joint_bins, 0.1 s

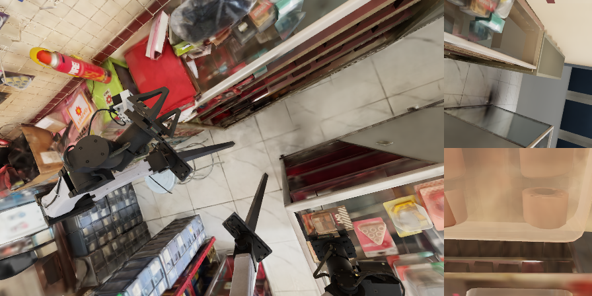R joints -33 96 60 -49 -5 82, 259 -373 30, 10 5 -99, -91 41 -7, 62. L joints -18 47 57 -37 -20 -101, 285 206 300, 90 9 -43, 43 4 90, 91. Camera 403 -31 669, -28 17 -95, 63 -71 -31

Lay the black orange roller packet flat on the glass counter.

128 128 128 128 128 128 156 128 128 128 128 128 128 255
